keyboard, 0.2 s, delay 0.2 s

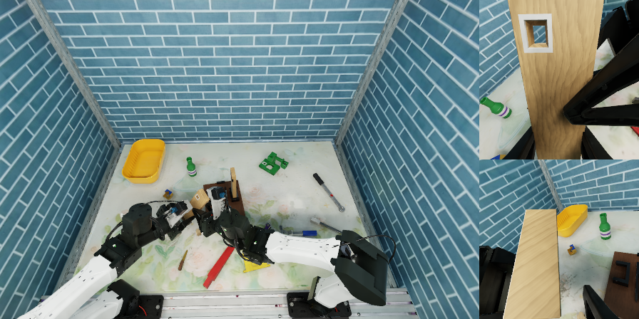R -124 692 368, -71 25 66, 70 36 62, 46. L -167 717 369, 66 38 65, 58 30 -76, 44. Camera 914, 0 77 64, 100 0 0

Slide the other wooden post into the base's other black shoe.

R> a1 r2 w1 L> x44
